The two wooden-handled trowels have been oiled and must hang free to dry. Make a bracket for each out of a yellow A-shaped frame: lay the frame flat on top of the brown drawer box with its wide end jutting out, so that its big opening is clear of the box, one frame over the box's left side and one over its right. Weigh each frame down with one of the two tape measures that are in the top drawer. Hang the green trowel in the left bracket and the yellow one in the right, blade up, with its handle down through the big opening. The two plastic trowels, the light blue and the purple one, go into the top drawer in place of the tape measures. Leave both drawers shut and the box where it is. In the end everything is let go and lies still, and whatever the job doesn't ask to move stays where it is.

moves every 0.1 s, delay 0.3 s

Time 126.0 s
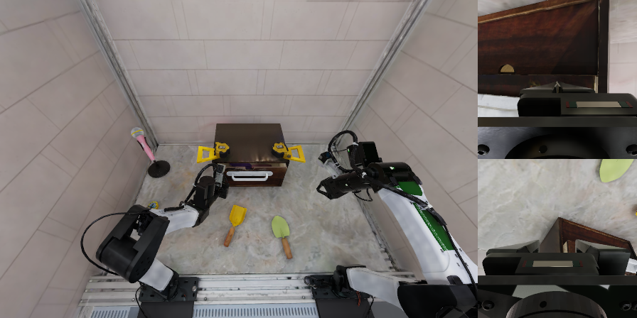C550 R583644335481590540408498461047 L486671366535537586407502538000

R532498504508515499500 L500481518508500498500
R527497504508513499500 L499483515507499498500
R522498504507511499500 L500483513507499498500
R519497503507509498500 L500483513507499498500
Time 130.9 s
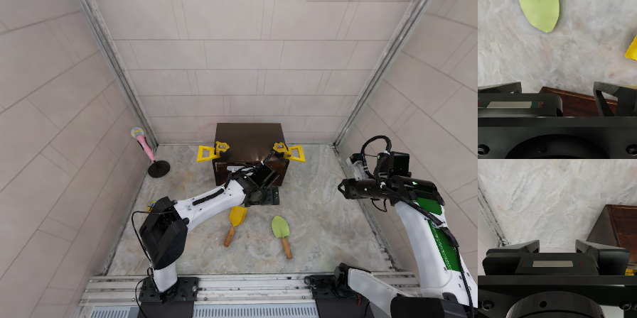C550 R601643336496584554400501491047 L531669334537589527407536508091

L500524459480493517500
L495528461481493519500
L487531463481493521500
L486529467483494520500
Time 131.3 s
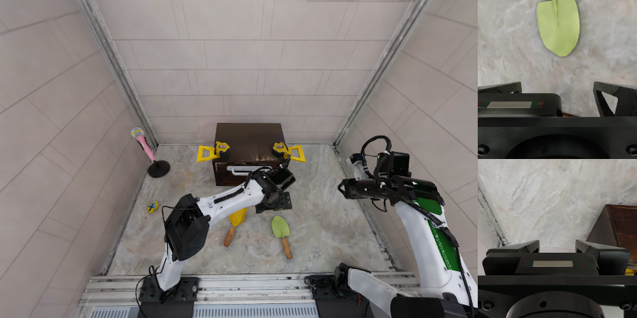C550 R601643336496584554400501491047 L544674327531594514405531498091

L482531467484496520500
L477529468485498520500
L476525472487498519500
L477522474488499518500
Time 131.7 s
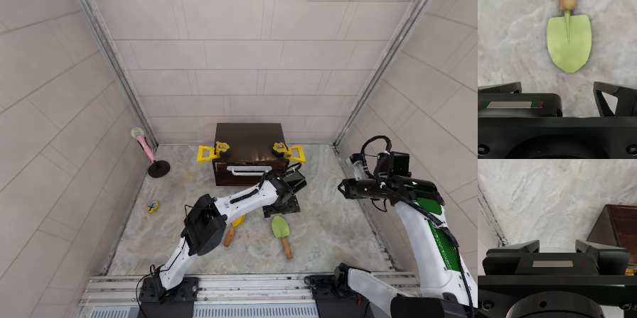C550 R601643336496584554400501491047 L547679325524597508404525491091

L477521473488499518500
L477520474489499517500
L476520474489499517500
L475520474489499517500
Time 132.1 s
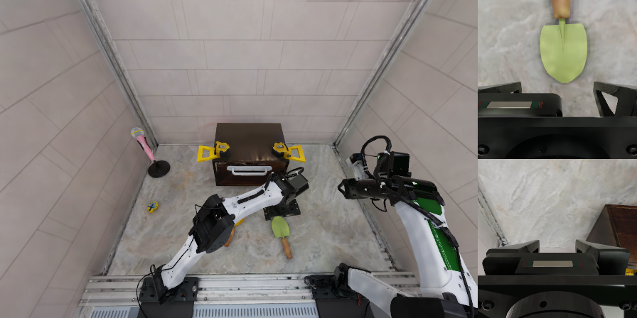C550 R600643336496584554400501491047 L547684324518598503402518489091

L476517474490500516500
L476514474490500515500
L476512474491500514500
L477510475491500513500
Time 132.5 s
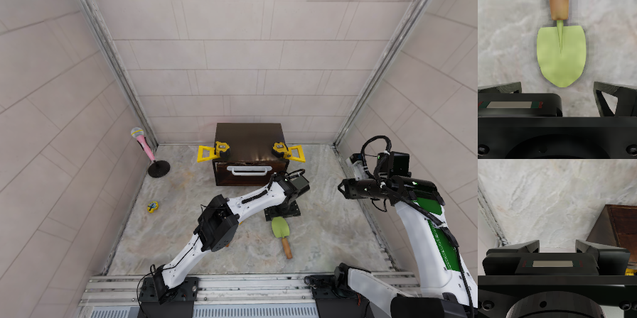C550 R600643336496584554400501491047 L547687323514599501402514488091

L477510476492500513500
L477510476492500513500
L477510476492500513500
L478510478492500513500
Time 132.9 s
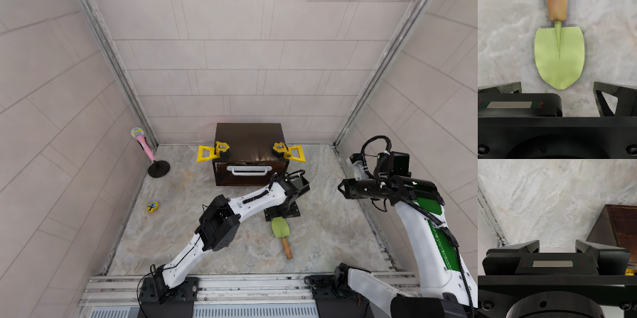C550 R600643336496584554400501491047 L547688323512599500402512488091

L479509482493499511500
L482506487494499509500
L486502492496499506500
L491500495498500504500
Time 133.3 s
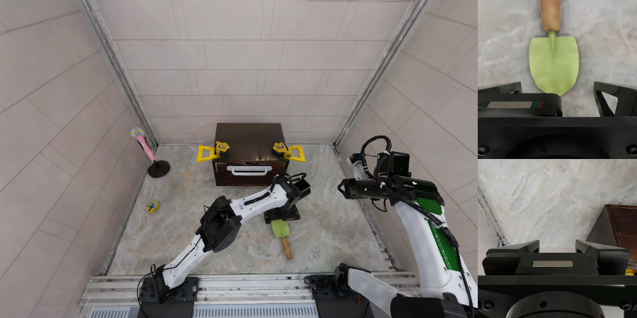C550 R600643336496584554400501491047 L545689320508600497401507488091

L494500498
L497500499
hold
hold
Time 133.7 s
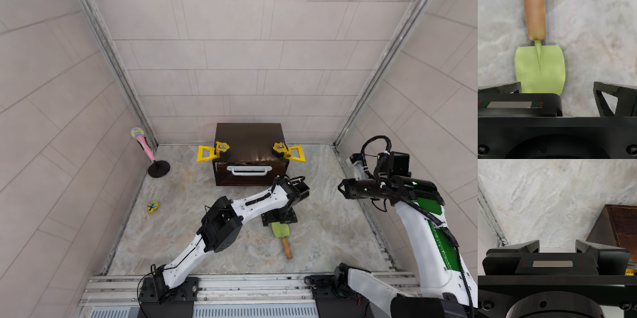C550 R600643336496584554400501491047 L542690317502600493401501487091

L501498502
L501498502
L501498501
L501499501
L501498502
L501499501
L501498501
L501499501
L501498501
L501499501
L506500501
L511501501
L516503502
L518507500
L514516497
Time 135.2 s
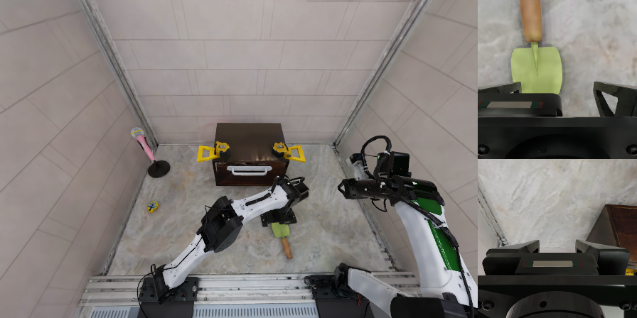C550 R600643336496584554400501491047 L541690317501600493401500487091

L511521496498498503500
L506518496498498503500
L502517497498498503500
L501515498
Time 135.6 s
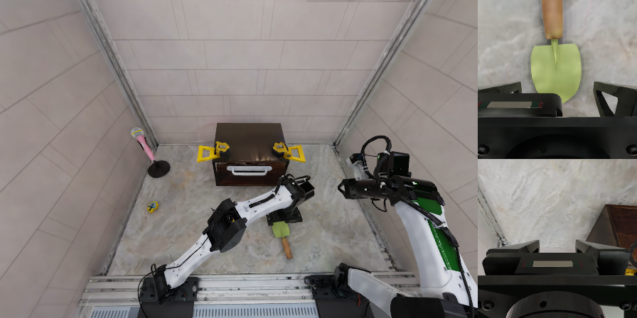C550 R600643336496584554400501491047 L548692318504600494401503488091

L501515498
L502516498
L501519498
L501520498
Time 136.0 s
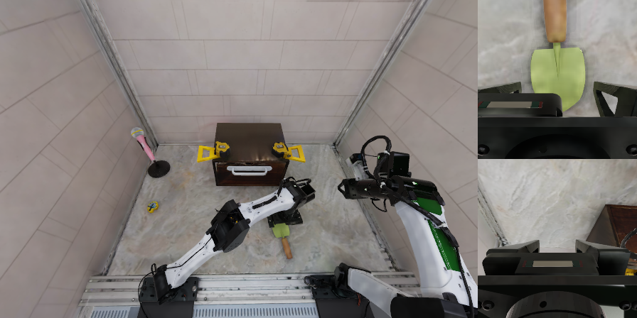C550 R600643336496584554400501491047 L548694318502600493401501487091

L500521497
L501519498
L500516498
L501513498
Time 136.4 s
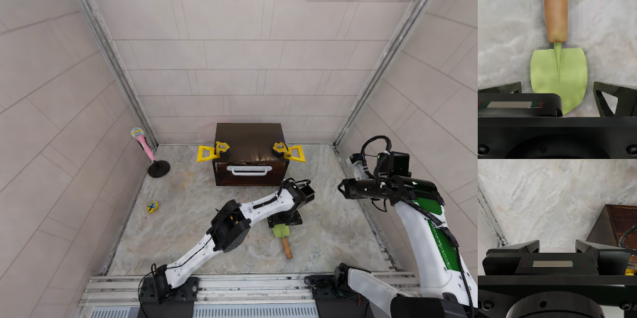C550 R600643336496584554400501491047 L549697318502600493401502487091

L500512498
L500511497
L500511497
L499511497
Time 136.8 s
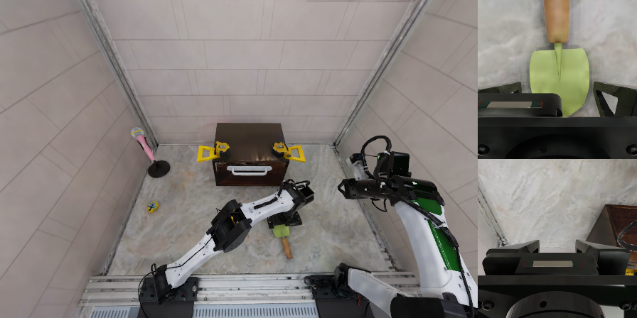C550 R600643336496584554400501491047 L549698318502600493401502487091

L499510497
L499507498
L500502499
hold
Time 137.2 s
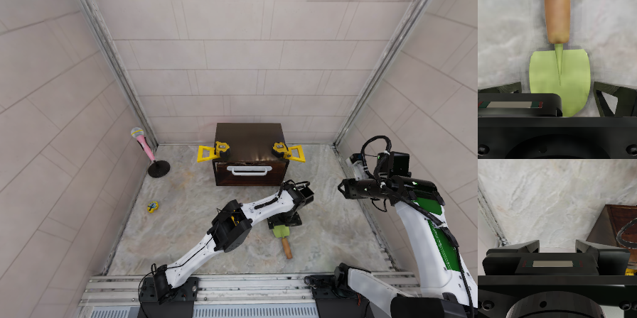C550 R600643336496584554400501491047 L549700318502600493401501487091

hold
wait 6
L501499500500500499460
L501499500500500499460
L501499500500500499460
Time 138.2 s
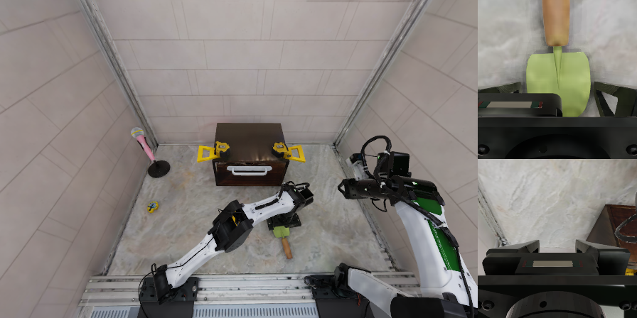C550 R600643336496584554400501491047 L548701317501600492401500486091

L500499500500500500460
L500499500500500500460
hold
hold
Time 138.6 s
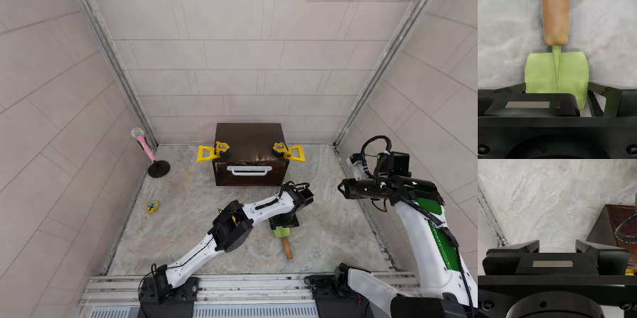C550 R600643336496584554400501491047 L549701317501600493401500486072

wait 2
R500500500500500500539 L500489500501500497490
R501500500500500500539 L500480500503500495490
R500500500500500500521 L500465500505500492490
L503450502507500488490
L507445505508501487490
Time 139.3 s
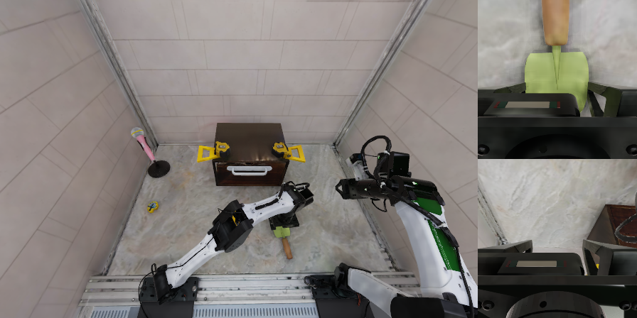C550 R600643336496584554400501491075 L548702317501600492401500486072

L507440507510502484490
L504441507510503483490
L500453506509503487490
L497452510511505484490
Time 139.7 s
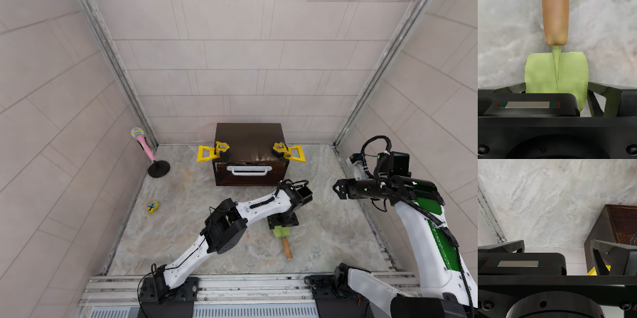C550 R600643336496584554400501491085 L547693316507600496401507486072

L494451514514507482490
L494461512512506486490
L494454519515507483490
L492453524519508481490
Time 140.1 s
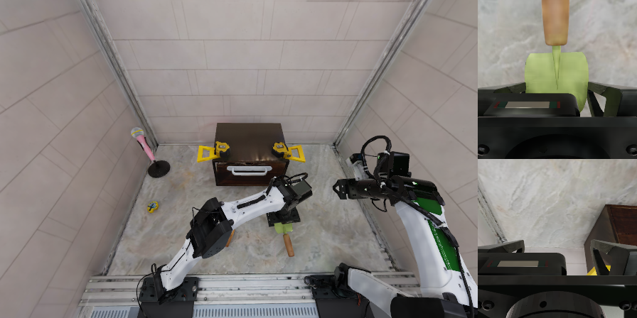C550 R600643336496584554400501491085 L545680315519598502402519491072

L490463520516507485490
L489455522519508484490
L492450525523509482490
L492460520520507486490
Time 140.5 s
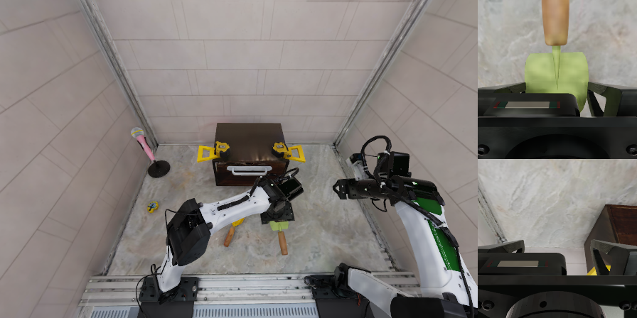C550 R600643336496584554400501491085 L540673317529595508404529498072

L490454523522507486490
L490450525525508484490
L490460521521506487490
L487454522524506487490
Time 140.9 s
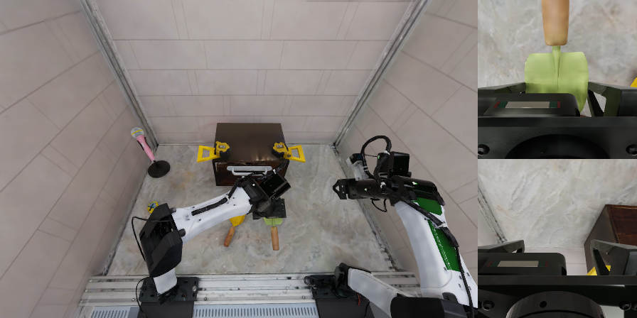C550 R600643336496584554400501491085 L535664319540590518408539510072

L489449524527506486490
L491458521523505488490
L488452523526504488490
L487447524529505488490
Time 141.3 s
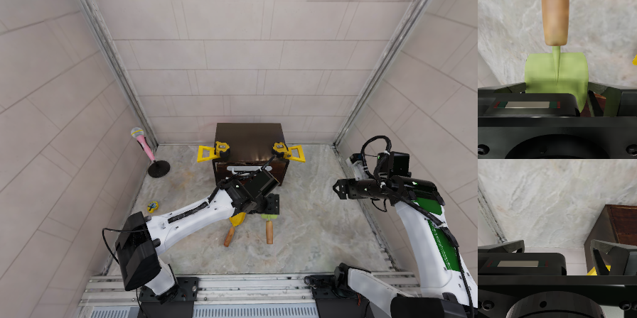C550 R600643336496584554400501491085 L530655322550581529414545524072

L489456520524503490490
R489501499498501501500 L487449521527503489490
R478502498496501502500 L486446522530503489490
R480502498496502502500 L488455520525502491490
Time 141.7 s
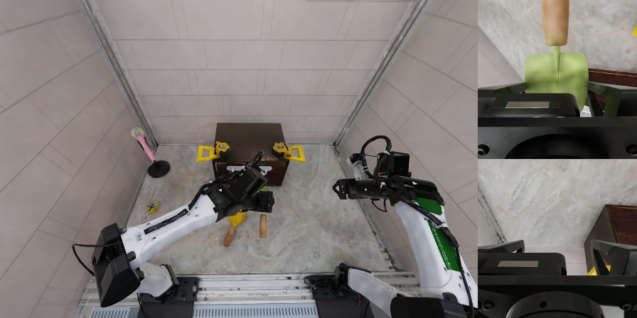C550 R600643336496584554400501491085 L525649325556573539417545534072

R476502497494505503500 L488453520525501491490
R472503497493507503500 L490452519526501491490
R463502497492507504500 L486453518527501492490
R462501498492508504500 L484449518528500492490
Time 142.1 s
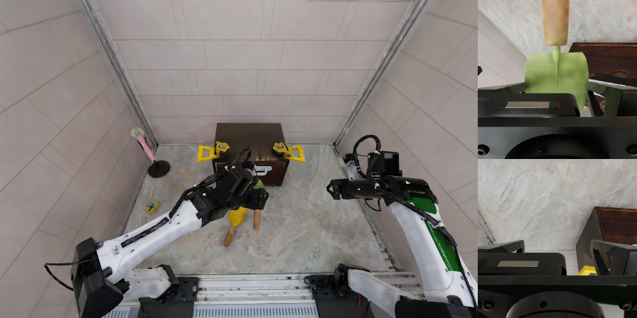C550 R594644335493585552401498489085 L520641328561563549421542544072

R464500498492511504500 L484446518528500492490
R463500499492511504500 L485446518528499492490
R475499500494511503500 L488454515524499493490
R475499500494511503500 L488455514524499493490
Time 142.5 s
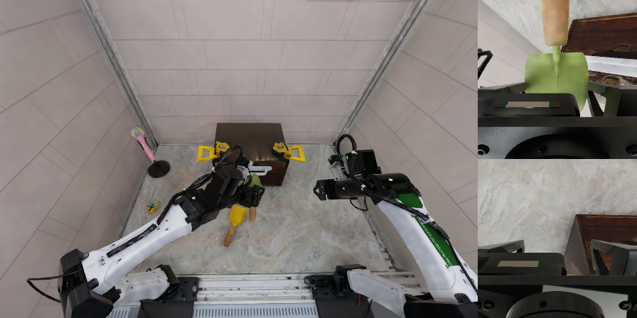C550 R578646333489589543401492490085 L515633331564551558423535554072

R471500499493511503500 L486454514525498494490
R462500499492509503500 L483451515527497494490
R471500500494508502500 L486452512524498493490
R473502500494509502500 L483450514524497494490
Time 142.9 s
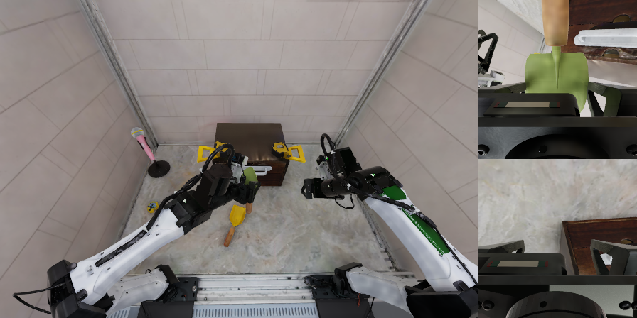C550 R569647332487592538401488496085 L512628334565542563424529558072

R471503499494510502500 L479449516525497494490
R462504500493509502500 L475448517527497495490
R471504501495508501500 L480452512524498495490
R472507501495509500500 L478450512524499495490
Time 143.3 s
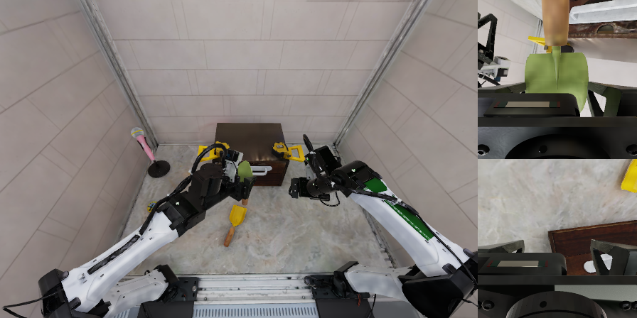C550 R556649331485594530401483502085 L507621338563531571423520560072

R471509501495509500500 L475449515524500496490
R462511501494509500500 L467448519525499496490
R471510502495508499500 L475452513523500496490
R472513502495508498500 L476452511522502497490
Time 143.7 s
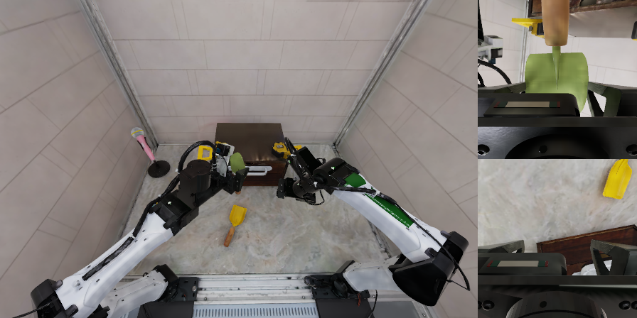C550 R546651330484596524402482508085 L501616342561523576421513560072

R471515502495509498500 L475453512521503497490
R465519502495508497500 L467451518521502498490
R473516502496507497500 L476453513520502498490
R474519502496508497500 L479453513519503498490
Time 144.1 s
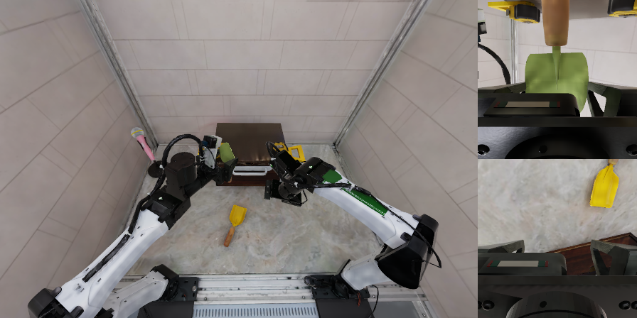C550 R536656329485597518403483514085 L492611349559515579419507559072

R473520503497508496500 L477454515518504499490
R467524503496508496500 L470452520518503499490
R473521503497506496500 L476455515518502500490
R475523503497507495500 L482460514517504501490
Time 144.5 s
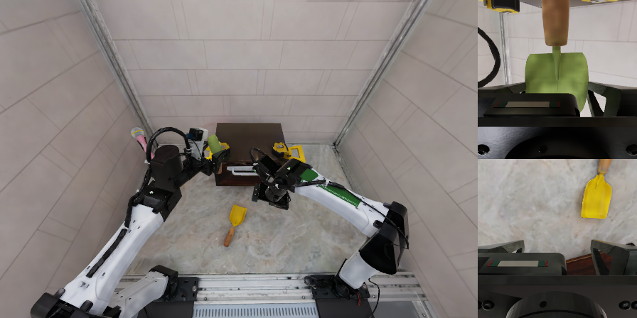C550 R527662328489599512403486520085 L482607355558511581419504558072

R474523502496507495500 L483463516516504501490
R469528501495508495500 L477464523516503502490
R477525499496506495500 L482466517515502502490
R484530498496505494500 L489473517513502502490
